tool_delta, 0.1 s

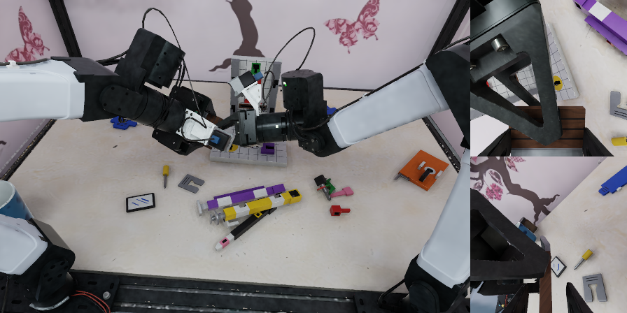R -29 383 470, -97 22 10, 22 68 70, 37. L -51 373 471, 51 68 53, -40 73 -56, 65. Camera 543, 2 69 72, 100 -3 0

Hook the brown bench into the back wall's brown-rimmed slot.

R500500500500500500463 L500500500500500500459
